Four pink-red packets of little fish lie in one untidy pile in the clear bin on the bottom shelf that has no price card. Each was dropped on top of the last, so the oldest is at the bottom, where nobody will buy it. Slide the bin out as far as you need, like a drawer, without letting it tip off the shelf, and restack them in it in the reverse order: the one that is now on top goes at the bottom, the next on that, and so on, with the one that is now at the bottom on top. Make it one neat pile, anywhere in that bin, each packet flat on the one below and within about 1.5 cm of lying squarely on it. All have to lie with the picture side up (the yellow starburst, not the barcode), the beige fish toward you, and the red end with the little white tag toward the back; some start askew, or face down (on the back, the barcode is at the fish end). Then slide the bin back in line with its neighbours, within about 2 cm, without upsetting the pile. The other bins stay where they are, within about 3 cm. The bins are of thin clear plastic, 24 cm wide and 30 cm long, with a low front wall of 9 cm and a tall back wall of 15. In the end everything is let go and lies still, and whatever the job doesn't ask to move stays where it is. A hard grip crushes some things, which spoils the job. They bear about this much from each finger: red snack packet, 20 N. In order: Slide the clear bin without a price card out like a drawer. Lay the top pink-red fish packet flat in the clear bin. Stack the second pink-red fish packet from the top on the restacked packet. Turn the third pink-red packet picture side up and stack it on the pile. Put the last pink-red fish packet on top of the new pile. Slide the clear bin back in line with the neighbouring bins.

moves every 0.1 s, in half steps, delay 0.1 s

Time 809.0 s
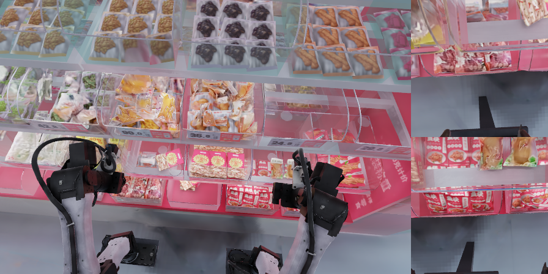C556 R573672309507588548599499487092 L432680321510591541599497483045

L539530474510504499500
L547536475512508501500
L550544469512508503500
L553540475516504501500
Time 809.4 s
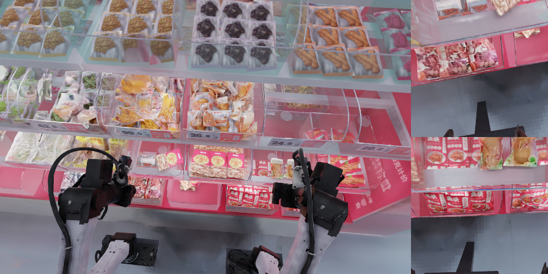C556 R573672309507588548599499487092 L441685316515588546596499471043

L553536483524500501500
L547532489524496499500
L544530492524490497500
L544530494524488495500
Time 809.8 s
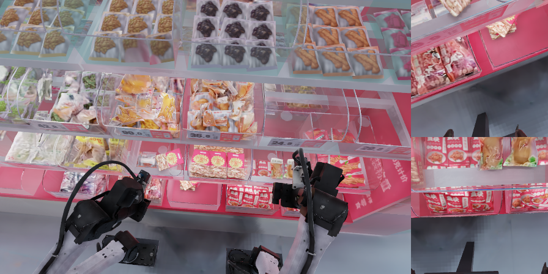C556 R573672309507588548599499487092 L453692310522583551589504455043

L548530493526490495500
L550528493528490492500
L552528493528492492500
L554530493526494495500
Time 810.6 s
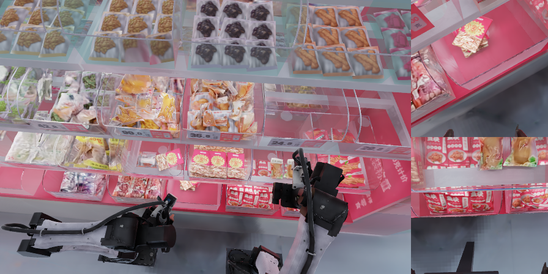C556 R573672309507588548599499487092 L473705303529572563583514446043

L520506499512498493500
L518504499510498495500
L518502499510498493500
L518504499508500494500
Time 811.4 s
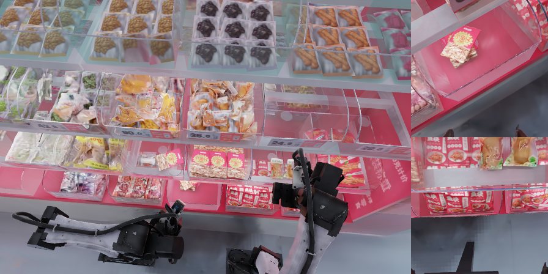C556 R573672309507588548599499487092 L480708301533567566582515444043

L508502502506498496500
L504500502504498496500
L502498502
hold
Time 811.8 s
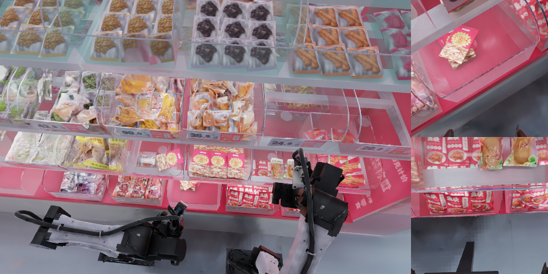C556 R573672309507588548599499487092 L481709300533567567581516444043

hold
L502498502
L502496502
hold
hold
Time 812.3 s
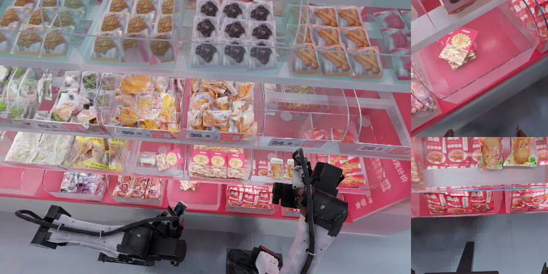C556 R573672309507588548599499487092 L481709301533566568582516444043

hold
hold
hold
L492516506499508516500
L487532515496516530500
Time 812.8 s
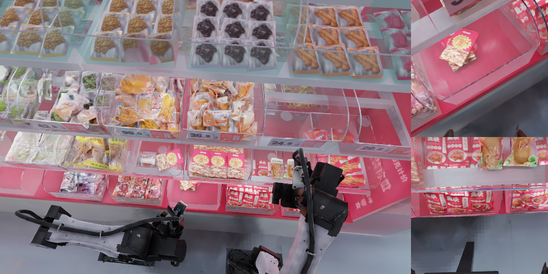C556 R573672309507588548599499487092 L481708301534565568582515445043

L497544520490528539500
L511550519486536541500
L523552515482546543500
L527556513483550547500
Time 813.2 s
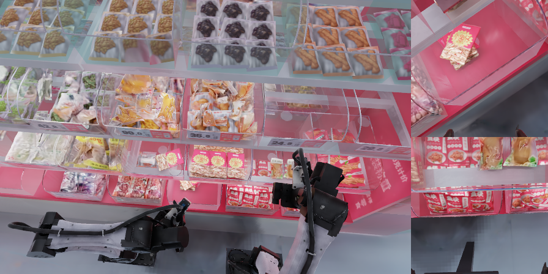C556 R573672309507588548599499487092 L482713305530571564576522439043

L529558512481554547500
L531556512481554545500
L533550512480554541500
L539544514480554537500
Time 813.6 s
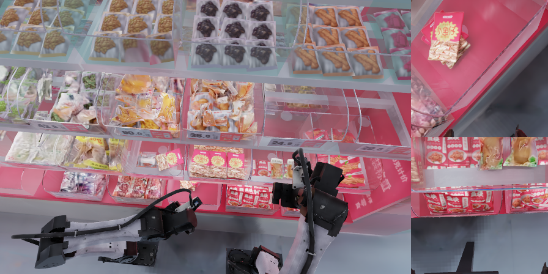C556 R573672309507588548599499487092 L485722310523582552557533424043

L545534519482552531500
L547530523482552529500
L547530523482550529500
L548530525484550529500
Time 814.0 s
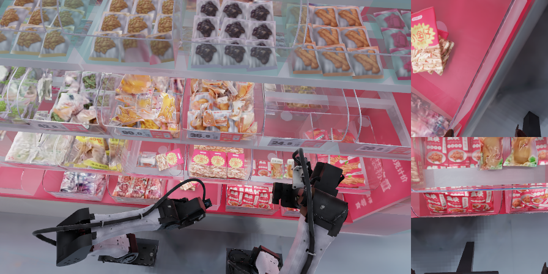C556 R573672309507588548599499487092 L489730314515590541532534412043

L546534527484550529500
L540538528482548529500
L529544524484542527500
L519546517483534523500
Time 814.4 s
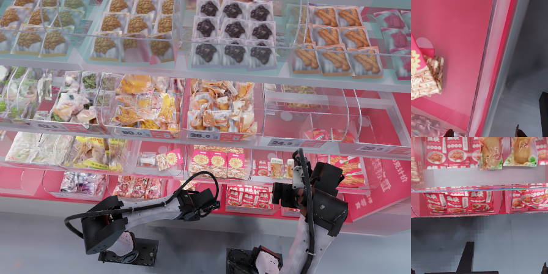C556 R573672309507588548599499487092 L495737318505594532507532406043

L513542513485526517500
L513526511488518509500
L517520511492512500500
L521516513494508496500
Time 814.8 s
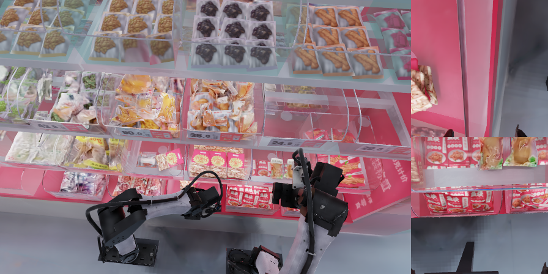C556 R573672309507588548599499487092 L494744320497596528493528404043

L517520511494504496500
L512520507492504496500
L510520507492502496500
L506522506492502496500
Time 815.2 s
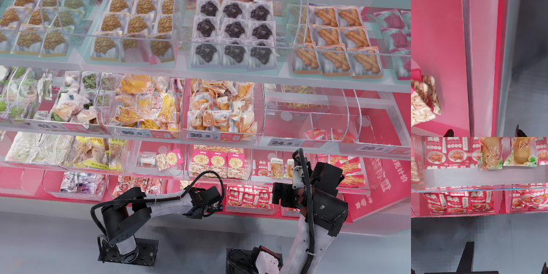C556 R573672309507588548599499487092 L497747322499596529492529405043

L504526504492502498500
L500524500492502500500
L496520496490502503500
L496516496490502501500
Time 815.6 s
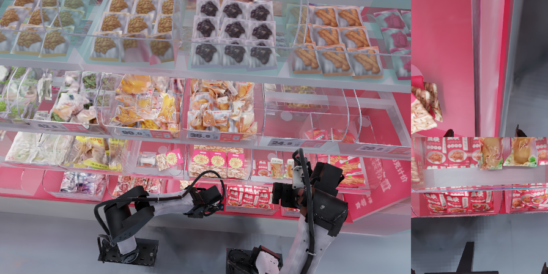C556 R573672309507588548599499487092 L498748323501596529492529405043

L496514496490502501500
L496514496490502501500
L498512496490502501500
L498510496492502500500
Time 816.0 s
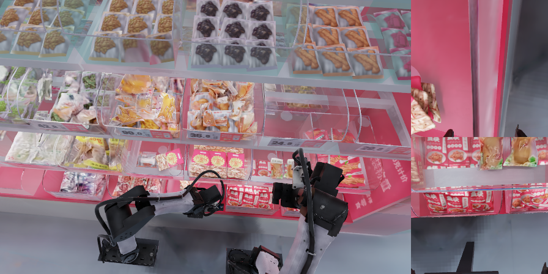C556 R573672309507588548599499487092 L498749323500596528492528404043

L500506496
hold
hold
L500500500500500500495
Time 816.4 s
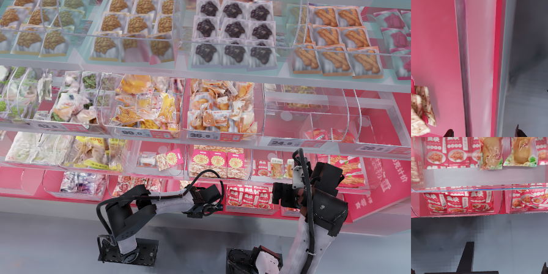C556 R573672309507588548599499487092 L498750322501597525491525404043

L500500502500500500495
L500500502500500500491
L500500502502500500491
L500498502502500500491
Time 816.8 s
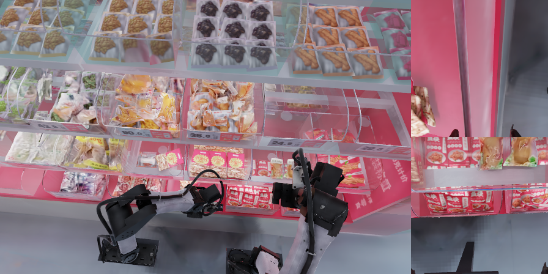C556 R573672309507588548599499487092 L497750322501597525491525404034

L500498500502500500491
L500498500502500500491
L500498500500500500491
L500500500500500500491
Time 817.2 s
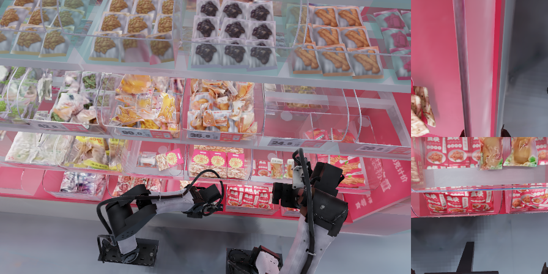C556 R573672309507588548599499487092 L497750322501597525491525404020

L500500498500500500491
L500500496498500500493
L500502492496500500495
L502502492496502500495
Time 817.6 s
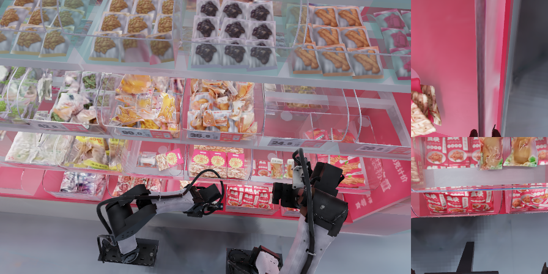C556 R573672309507588548599499487092 L497750324500596528492528404009

L504502492496500498495
L502502494496500498495
L506494496498500496505
L510486495
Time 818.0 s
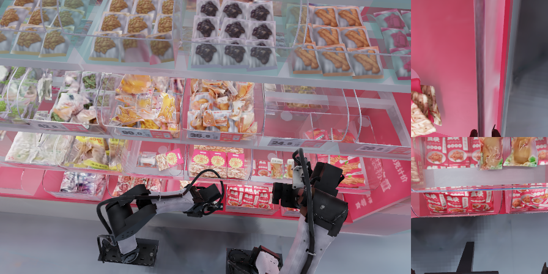C556 R573672309507588548599499487092 L497750324500596528491527404009

L509482487498500494500
L507476482496498494500
L506478470494498494500
L508478461494498494500
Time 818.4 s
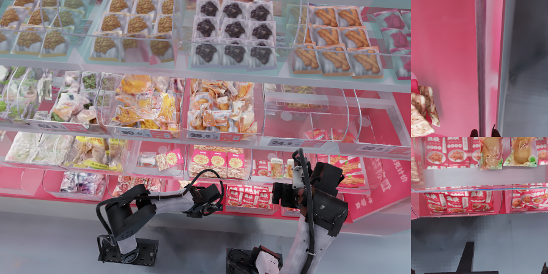C556 R573672309507588548599499487092 L497750322500597524491524403008

L509480455496498494500
L509480449496498494500
L507480446494498494500
L507480446494496492500
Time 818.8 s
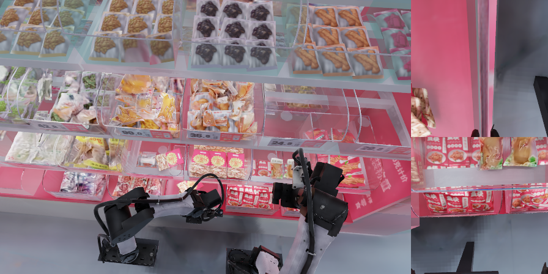C556 R573672309507588548599499487092 L496750314499598518490518402007

L507480446492496492500
L505482444492496492505
L505482444492496492500
L505482444492496494500
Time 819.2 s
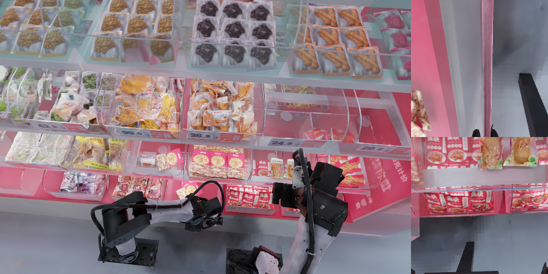C556 R573672309507588548599499487092 L495750305498599511489511401005

L508482461496494494500
L506484468498494494500
L504484472500496494500
L504486470500496494500
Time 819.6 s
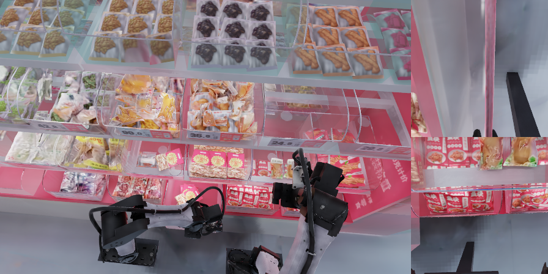C556 R573672309507588548599499487092 L495750298497600506490506401004

L505486478502496494500
L505486482502496494500
L505488482502496494505
L505488480502496494500
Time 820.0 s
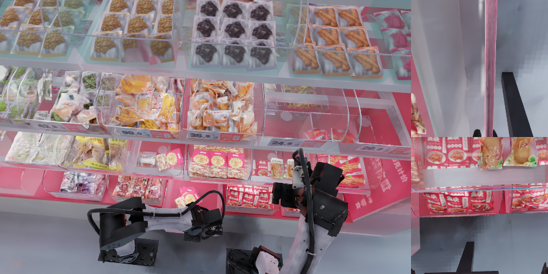C556 R573672309507588548599499487092 L494750295497600505490505401004

L505488482502496494500
L505494486502496494500
L507498488504496494500
L505498490504496496500
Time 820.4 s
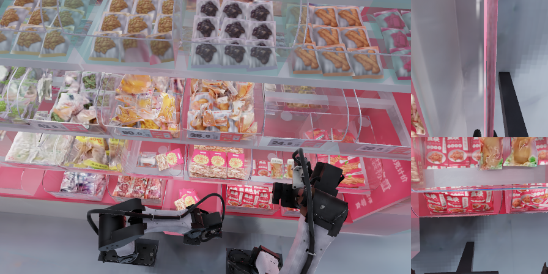C556 R573672309507588548599499487092 L494750292497600504490504401004

L506496492502496496500
L506496494
L506494496
L506494496
L506496496
L504496496
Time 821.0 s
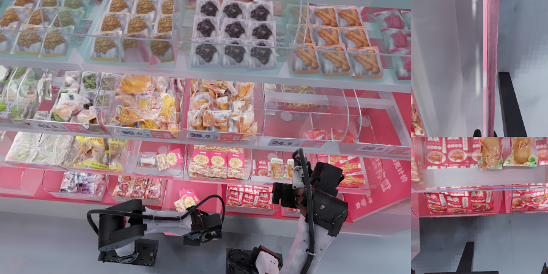C556 R573672309507588548599499487092 L494750292497600505491504401004

L504494498
L504494500
L506494502
L504494502
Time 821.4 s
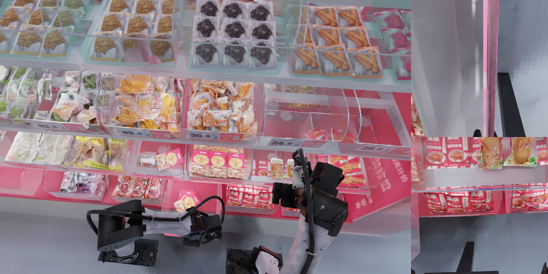C556 R573672309507588548599499487092 L494750291497600505491504401004

L504496502
L504496502
L504496504
L502498504
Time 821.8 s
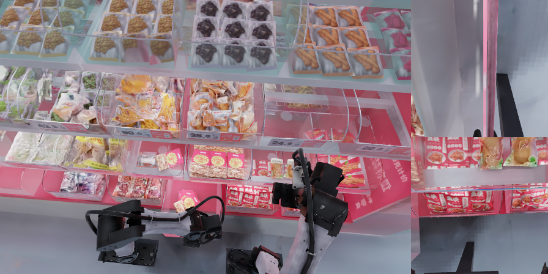C556 R573672309507588548599499487092 L494750291498600504492504400004

L504498504
L502498504
L502498504
L502498504
L502498504
L502498504
L502498504
L504496504502502498539
L504496504502502498539
L512484501504502496520
L518476499504504494500
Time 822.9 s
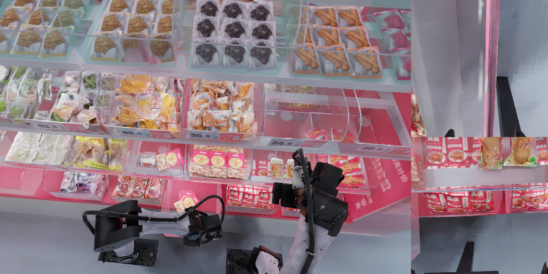C556 R573672309507588548599499487092 L495749291501600505493505400042

L514454495504496494500
L500440494502490498500
L482456503504474502500
L475476511506464502500
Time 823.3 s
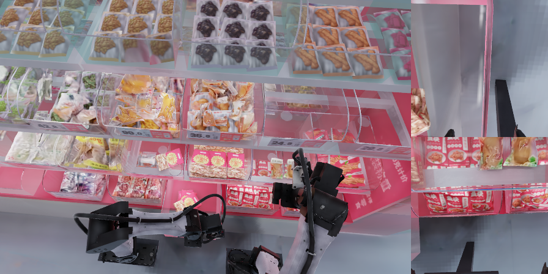C556 R573672309507588548599499487092 L497741290505600506497506400042

L475494519506456502500
L475504523508452500500
L473510526508450500500
L472514530508446498500
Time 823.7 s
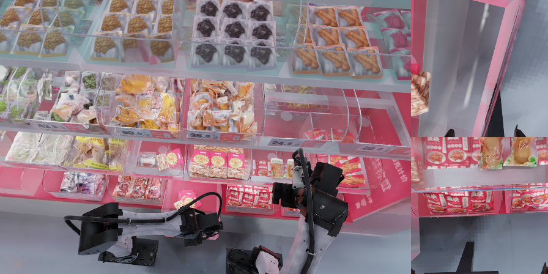C556 R573672309507588548599499487092 L495738291507599509517508402042

L476514533510446495500
L476514533510446495500
L476514533510446497500
L476514535510444495500
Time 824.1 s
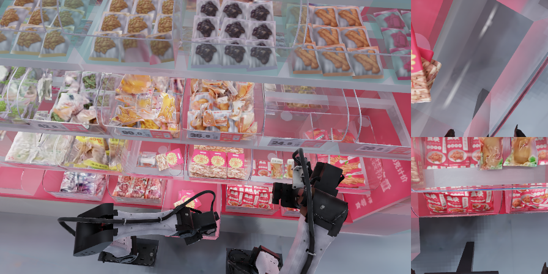C556 R573672309507588548599499487092 L494738295510598515543510410042

L476514535510444495500
L474514536510444495500
L474514536510444495500
L474514536510444495500
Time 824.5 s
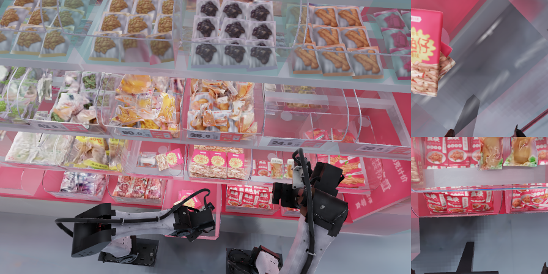C556 R573672309507588548599499487092 L494738299511597522566509425042

L474514536510444495500
L474514536510444495500
L472514536510444495500
L472514536512444495500
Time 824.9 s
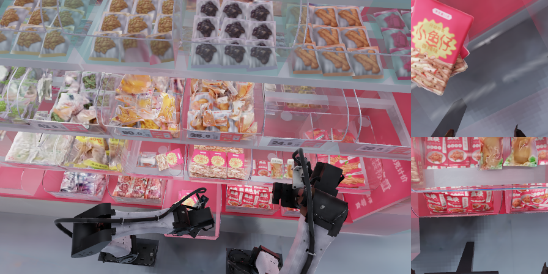C556 R573672309507588548599499487092 L493738303511595528584506446042

L472516534510448497500
L474516532510452497500
L474516530508460502500
L472518528508462502500
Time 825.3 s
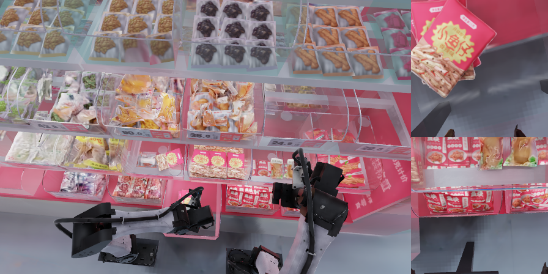C556 R573672309507588548599499487092 L493737306510593535595501469042

L472520528508460502500
L473522526506462504500
L473522520504474508500
L475522515503484510500
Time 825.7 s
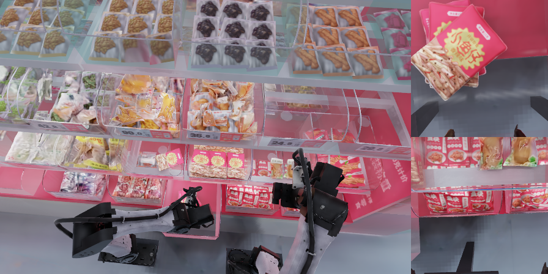C556 R573672309507588548599499487092 L492737309508592539599497486042

L479520511503492512500
L479520511503496512500
L478520509503498512500
L478520509503498514500
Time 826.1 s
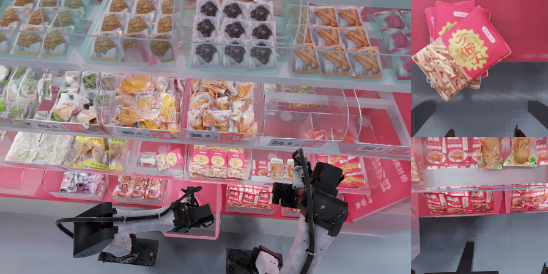C556 R573672309507588548599499487092 L492737310507592539599496490042

L480518507501498512500
L486512505500500508500
L490506503
L494504500
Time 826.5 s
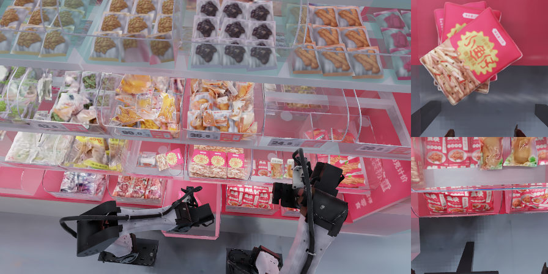C556 R573672309507588548599499487092 L490739311503592540600500492042

hold
hold
hold
hold
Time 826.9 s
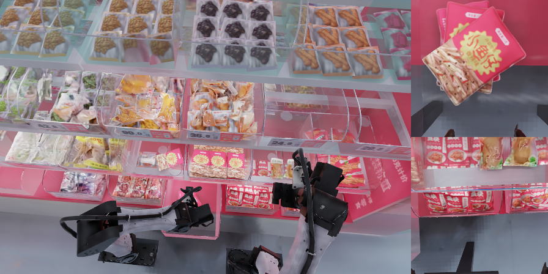C556 R573672309507588548599499487092 L489740311502592540600501492042

L486512501498516508540
L470524504499530514540
L476530507501542512524
L493524512502550504506
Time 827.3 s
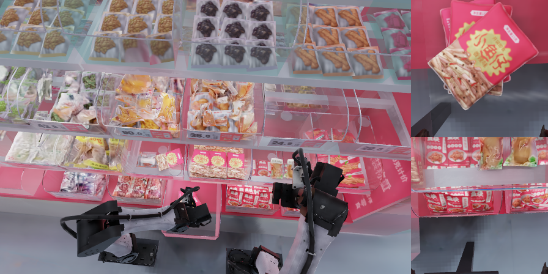C556 R573672309507588548599499487092 L486743312500592540599506485082

L507518514502554498500
L509520512500556500500
L511522509500558500500
L513522509500558498500
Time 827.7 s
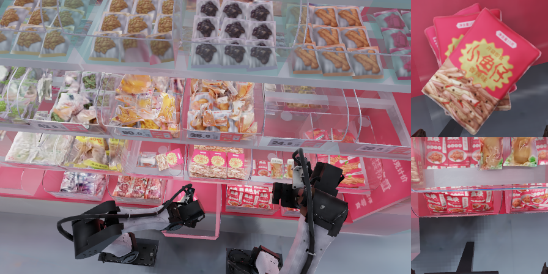C556 R573672309507588548599499487092 L485748316510590542593507463086

L514522507500560498500
L516522507498560496500
L518522507500560496500
L518526505500562496500
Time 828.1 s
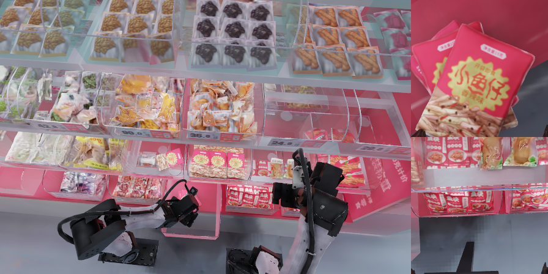C556 R573672309507588548599499487092 L486752320523589540581506442086

L518528507500556496500
L520526507500546496500
L522522507500538494500
L518514499498528496500
